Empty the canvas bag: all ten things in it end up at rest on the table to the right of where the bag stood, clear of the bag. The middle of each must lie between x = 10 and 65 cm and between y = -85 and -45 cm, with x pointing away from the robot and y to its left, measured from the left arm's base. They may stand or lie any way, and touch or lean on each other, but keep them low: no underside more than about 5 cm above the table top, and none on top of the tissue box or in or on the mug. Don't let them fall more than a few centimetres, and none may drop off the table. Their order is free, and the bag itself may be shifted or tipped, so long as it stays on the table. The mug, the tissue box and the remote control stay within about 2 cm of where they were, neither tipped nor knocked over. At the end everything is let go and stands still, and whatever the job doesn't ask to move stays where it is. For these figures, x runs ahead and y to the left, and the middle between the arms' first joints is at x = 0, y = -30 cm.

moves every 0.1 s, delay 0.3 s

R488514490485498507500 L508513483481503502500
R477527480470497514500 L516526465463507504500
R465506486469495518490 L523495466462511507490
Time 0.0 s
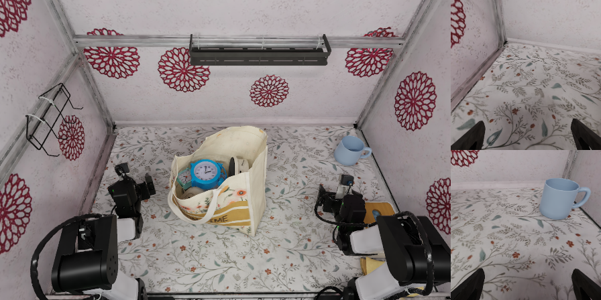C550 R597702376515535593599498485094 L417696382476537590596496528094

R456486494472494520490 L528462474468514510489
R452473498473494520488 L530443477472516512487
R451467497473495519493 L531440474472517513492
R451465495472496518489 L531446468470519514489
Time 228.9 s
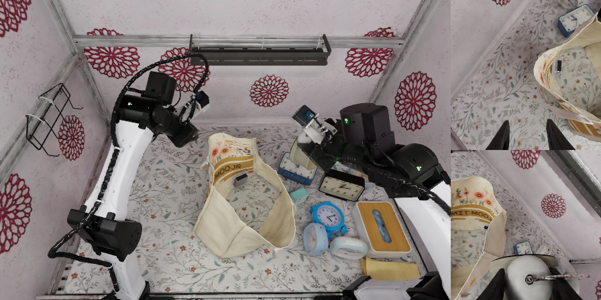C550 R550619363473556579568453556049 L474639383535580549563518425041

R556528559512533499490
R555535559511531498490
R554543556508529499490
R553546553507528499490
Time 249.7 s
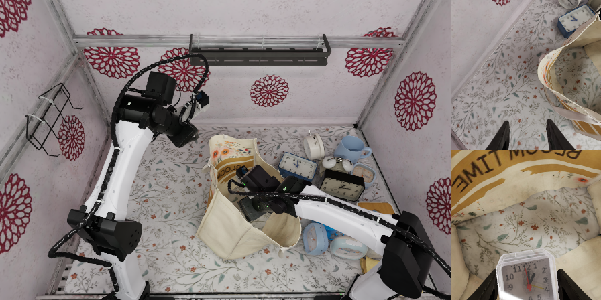C550 R518685352475589538584500555061 L474639383535580549563518425041

R515429496496495500490
R513430507498497500490
R517440532503504502490
R522449551507510503490
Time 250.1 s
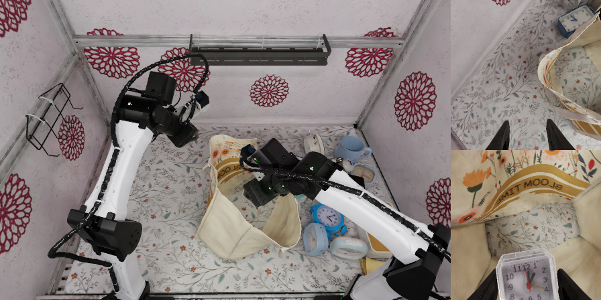C550 R519656349467587538580503560061 L474639383535580549563518425041

R534477562507515501490
R540497568506518498490
R541525568502517494490
R535538573501516494490
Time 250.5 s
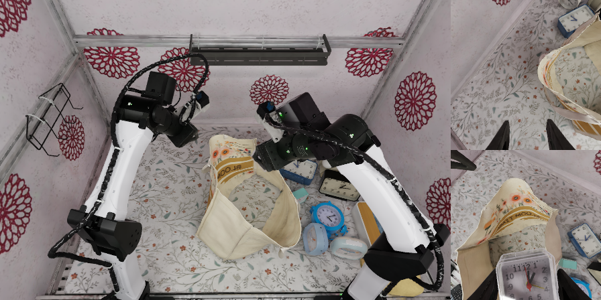C550 R525629362463577552584504554061 L474639383535580549563518425041

R529550574499513493490
R525555575499511493490
R522557575499509494490
R520558573499507494490
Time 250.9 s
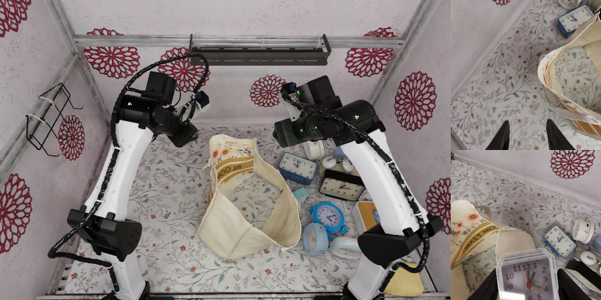C550 R541633381478577560593498536061 L474639383535580549563518425041

R519559572499506495490
R518562571499505495490
R516564569500504495490
R514563568501504496490
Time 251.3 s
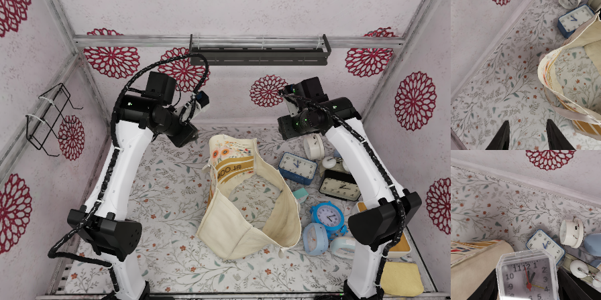C550 R550650401491580559596492526061 L474639383535580549563518425041

R512564562502503497490
R511567556501502497490
R509566544500501497490
R506563536499500498490
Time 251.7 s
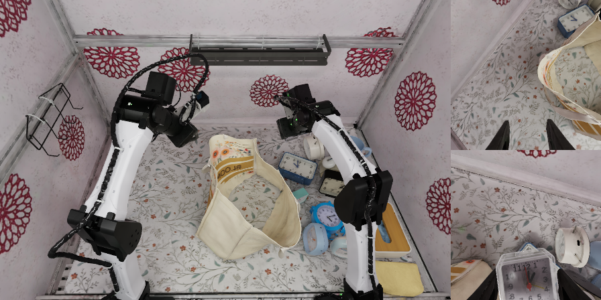C550 R556672420499583556597487521061 L474639383535580549563518425041

R503553528
R501545523501499499490
R501540519
R501543515
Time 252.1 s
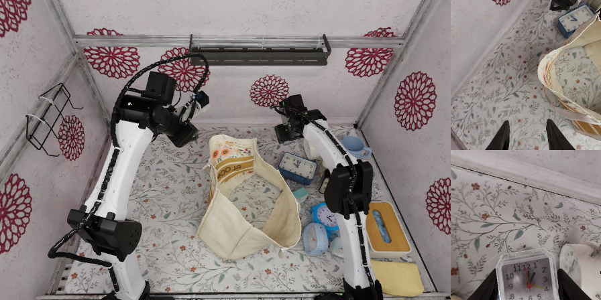C550 R559692431503584554597484519061 L474639383535580549563518425041

R502550509496500498490
R503557503493500498490
R504554501494500498490
R503548500495500499490
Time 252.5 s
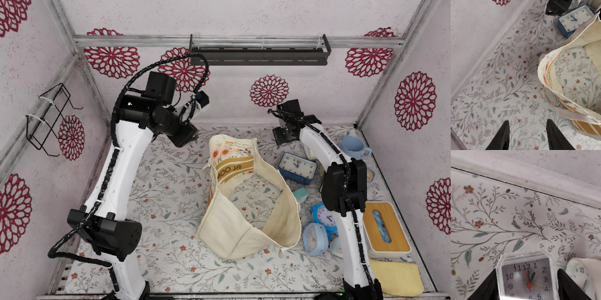C550 R559699435503583556597483520061 L474639383535580549563518425041

R503538502
R502531504
R502528503
R503527501
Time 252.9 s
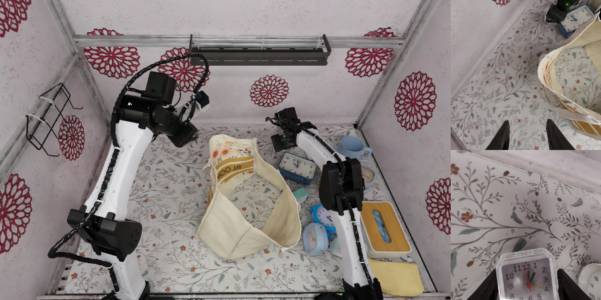C550 R559709435504585553596482521061 L474639383535580549563518425041

R503526500497500500490
R503526500496500500490
R503524500496500500490
R503523500497500500490
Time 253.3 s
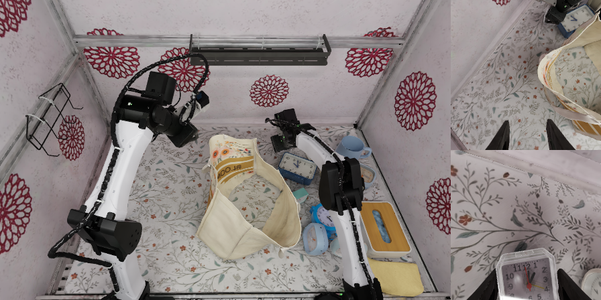C550 R559710436504584554596482521061 L474639383535580549563518425041

R502520500497500500490
R501512500
R499505500
R499505499
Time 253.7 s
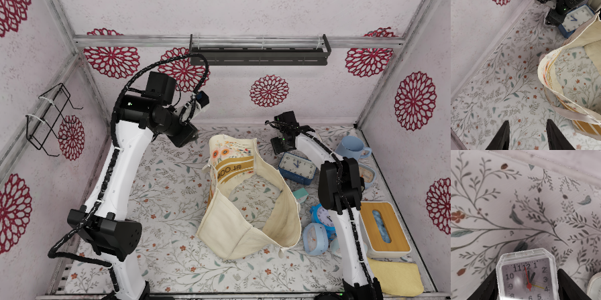C550 R560714435504585552596482521061 L474639383535580549563518425041

R499505499
R499505499
R499505499
R499504499
R500504500
R500504499
R500504498
R500504498
R500504498
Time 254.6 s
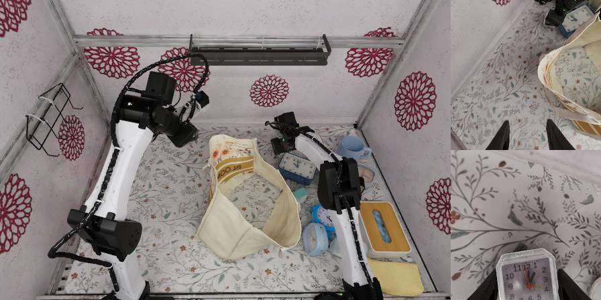C550 R560715436504585553596482521061 L474639383535580549563518425041

R500506498
R500508498
R500507498499500500522
R500507498499500500522
R500506497499500500517
R500497498
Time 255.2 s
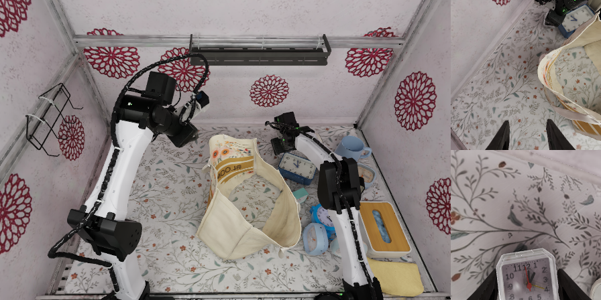C550 R560715436504585553596482521063 L474639383535580549563518425041

R500498498
R500498497
R500481486
R501464476499500502500
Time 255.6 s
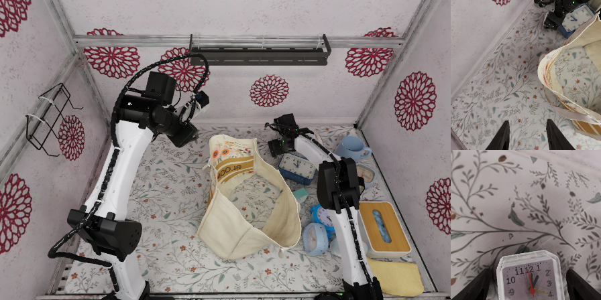C550 R560718436503585552596483521082 L474639383535580549563518425041

R509444455497500502500
R517424441497501503500
R526410438500503504500 L500503499491480494500
R533404441503505505500 L501507497483460488500
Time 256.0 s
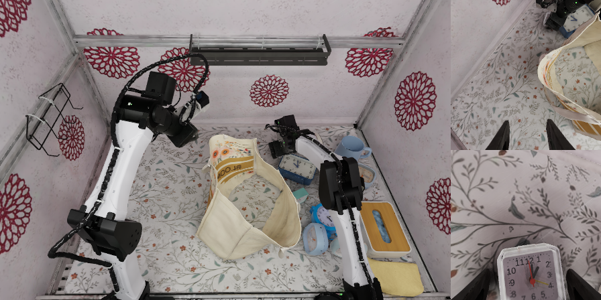C550 R560718432503587550596484521082 L474639383535580549563518425041

R538414441503507504500 L510508501481449483500
R539428439501508503500 L519511505483446482500
R537438441501508503500 L522518507486448483500
R535440444502508503500 L522523506488450485500
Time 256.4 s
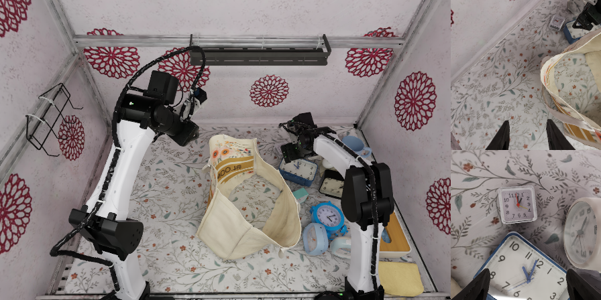C550 R569698412503589545597487520082 L475638383531581550577509437041

R531441456506508503500 L516532498489460491505
R527442467509507502500 L511540492489469497505
R515458480508505502500 L503532495492480500500
R506473488506502502500 L498511499499487500500
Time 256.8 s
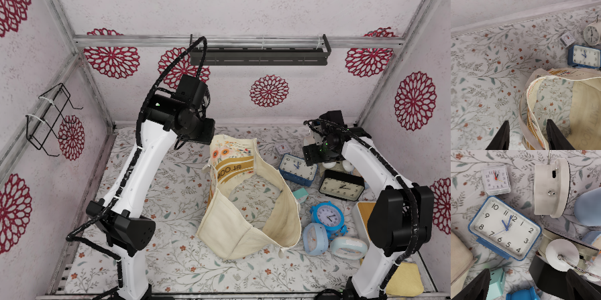C550 R582682395505590544599489511082 L485643383522584549597489477042

R500483492503501501500 L496495504503492499500
R499485494503501501500 L495495503503494500500
R500482496504501501500 L495495502503496501500
R500482497505501501500 L495495502503497501500
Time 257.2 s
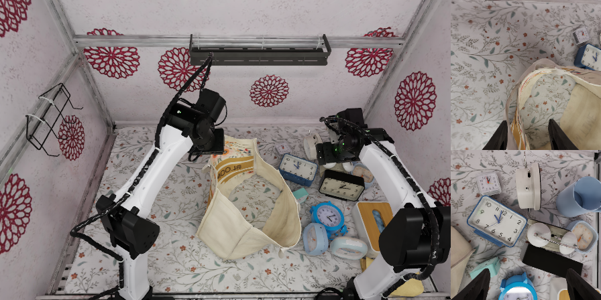C550 R587673389506588547599489506082 L489653380514589543599487495045

R500482498505501501500 L496495501502498501500
R500484498505500501500 L497496499
R500489500503500500500 L498497499
R500495501 L498497498
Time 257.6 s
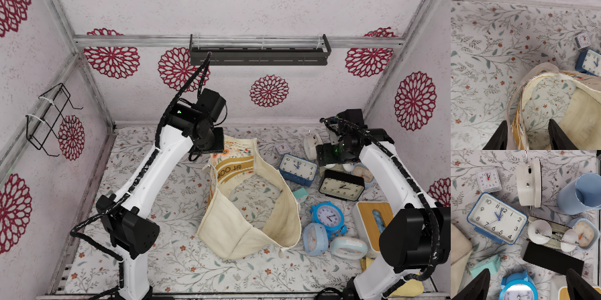C550 R587673388506588547599490506082 L488653381512588545599487499045

L499498498
R500499502
R500500502
R500500502
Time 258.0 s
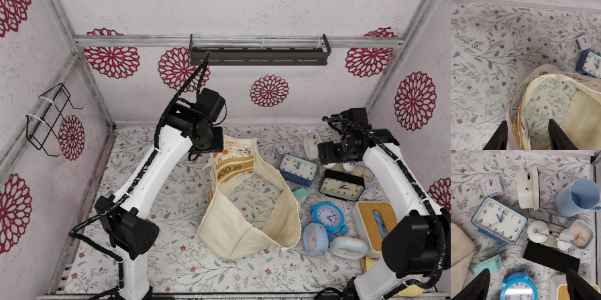C550 R587669388506586550599490506082 L487652381512588546599487499045

R500501502
R500501502
R500502501
R500503501
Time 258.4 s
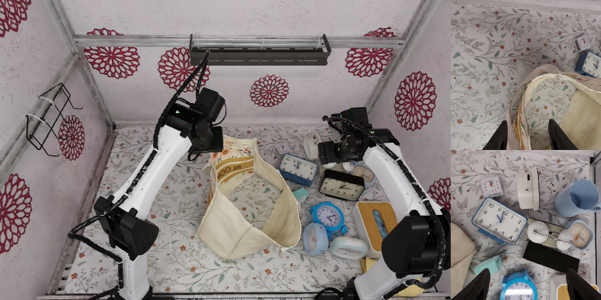C550 R587669388506586550599490506082 L487651381512588547599487499045

R500503501
R500504500
R500503500
R500502500
hold
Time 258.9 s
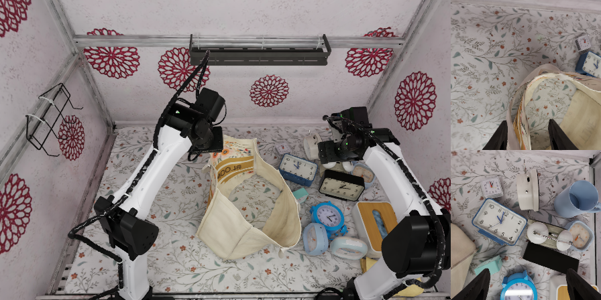C550 R587668388506586551599490506082 L487651381512588547599487500045

L501513504
L502525507
L504530509501500499486
L506523513503500498486
L506506513506500496460
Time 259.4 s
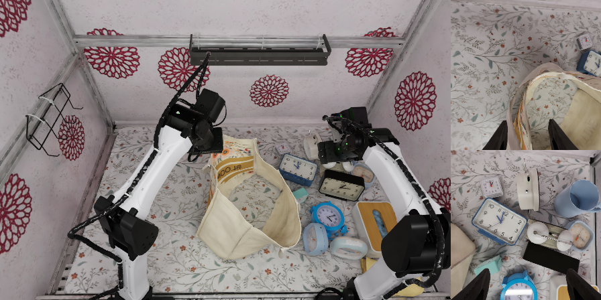C550 R587669388506586550599490506082 L487654381511589545599488500045

L505494511507500496467
L503491507506500496488
L504499506503500498493
L504498506502500498493
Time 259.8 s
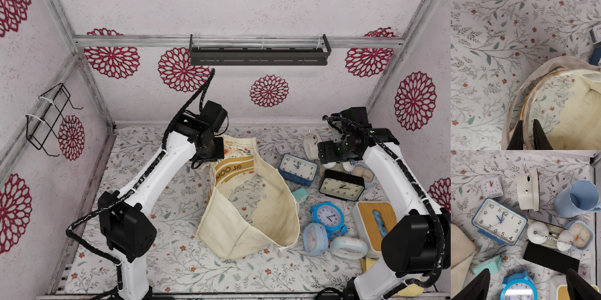C550 R587669388506586550599490506082 L487663382509590543599490501010

L503497505502500498493
L503497505503500498493
L503497505502500498493
L503496504
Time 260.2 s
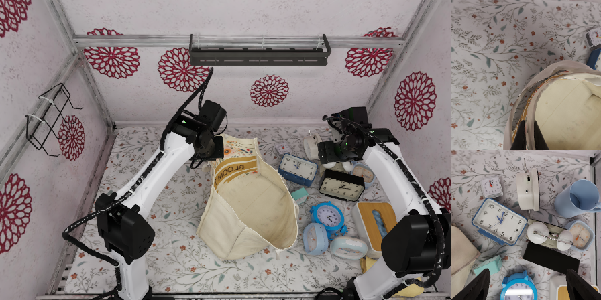C550 R587669388506586550599490506082 L487662382510589544599489500007

L502494503
L499493504
L497493505
L489495507
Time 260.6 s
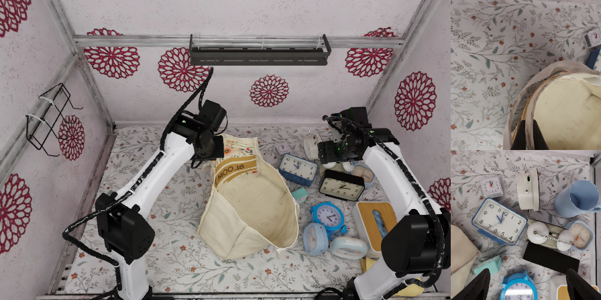C550 R587669388506586550599490506082 L487662382510589545599489500007

L482497509
L477497510
L475497510
L478498509
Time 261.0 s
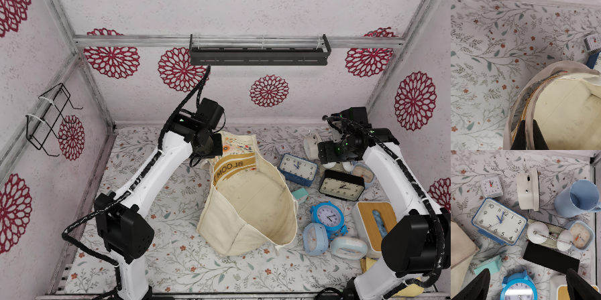C550 R587669388506586550599490506082 L485661384510588547599488501007

L480498507500503499493
L486498504500503499493
L491498501499503499493
L497500498499503499493
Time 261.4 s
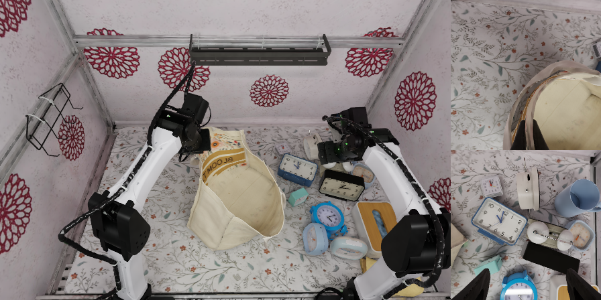C550 R587669388506586550599490506082 L476661389509588547599488503007

L500502496499503499493
L501503496
L500503495
L500503496498501499539
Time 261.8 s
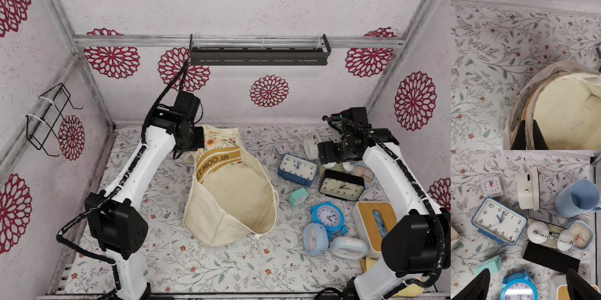C550 R587669388506586550599490506082 L473661391510587548599488501007

L500503496498501500539
L499504496498501500527
L498504496
L498504496
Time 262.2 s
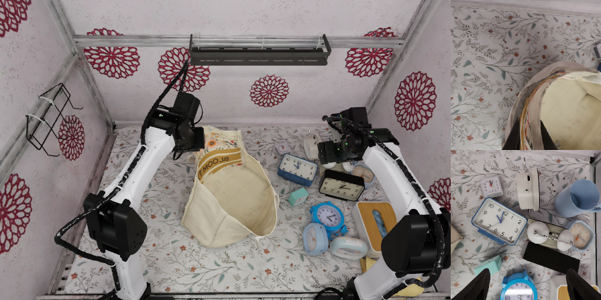C550 R587669388506586550599490506082 L474661390512587548599487500031

L497503496
L497502496
L497493494
L497484491
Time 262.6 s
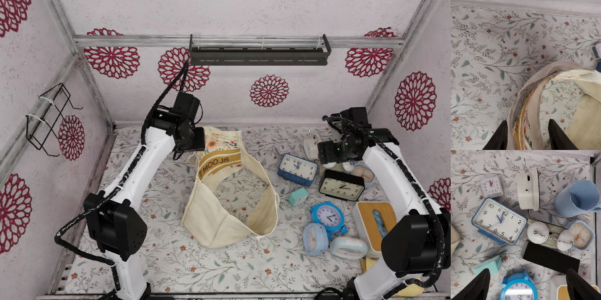C550 R587669388506586550599490506082 L474661391512587548599486500045

L497469489501500500500
L497459489
L497458487501500500500
L497461486500500500500
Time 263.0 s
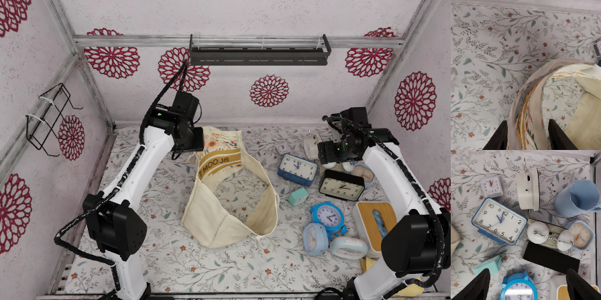C550 R587669388506586550599490506082 L473659389512587547599487500045

L499485489496500501500
L500507493493500502500
L501519496492500503500
L502517500493500502500
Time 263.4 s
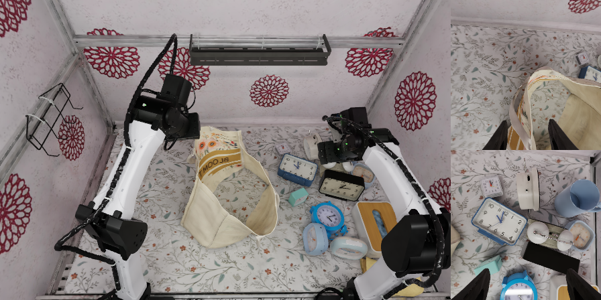C550 R587669388506586550599490506082 L472640386515582555599484498045

L503514501495500501500
L503512502496500501500
L503507503
L501504502
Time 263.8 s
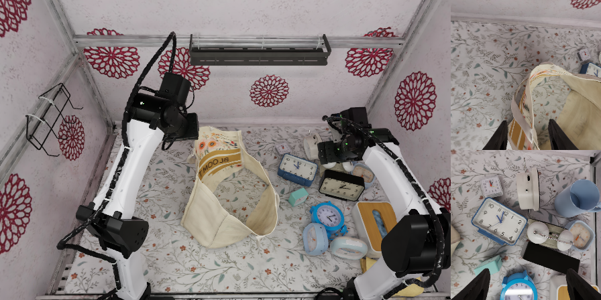C550 R587669388506586550599490506082 L471641384513585552599485499045

hold
L500497500
L501496500
L500496500
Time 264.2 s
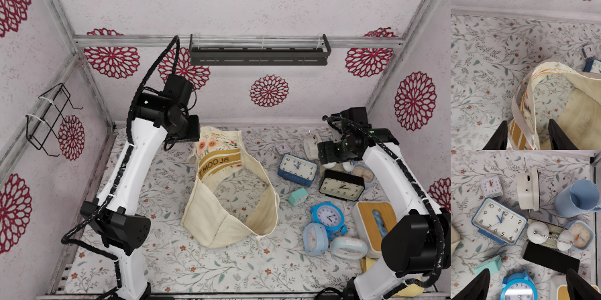C550 R587669388506586550599490506082 L472644385512587549599486499045

L500497500
hold
hold
hold
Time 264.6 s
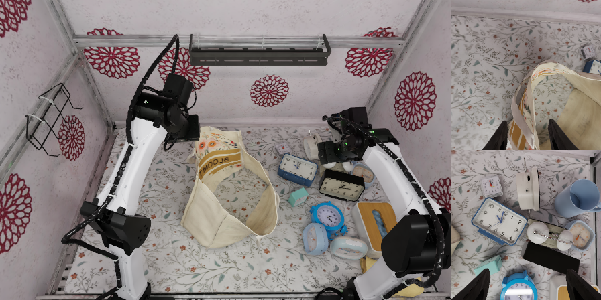C550 R587669388506586550599490506082 L472643385512586549599486499045

hold
hold
hold
hold
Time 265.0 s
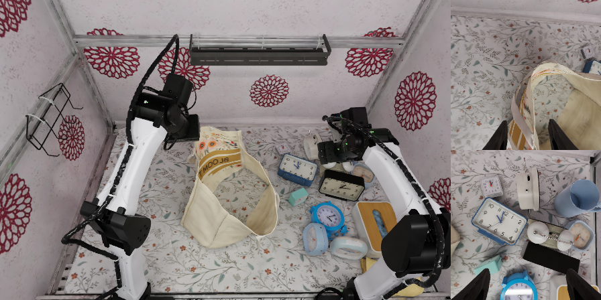C550 R587669388506586550599490506082 L472643385512586549599486500045

hold
hold
hold
hold
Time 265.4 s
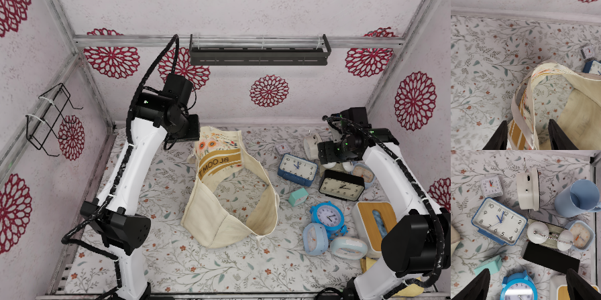C550 R587669388506586550599490506082 L472643385512586549599486500045

hold
hold
hold
hold
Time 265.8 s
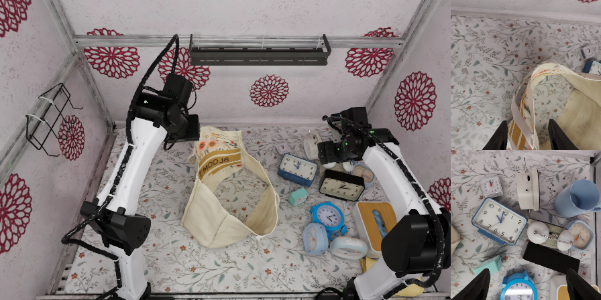C550 R587669388506586550599490506082 L472643385512586549599486500045

done
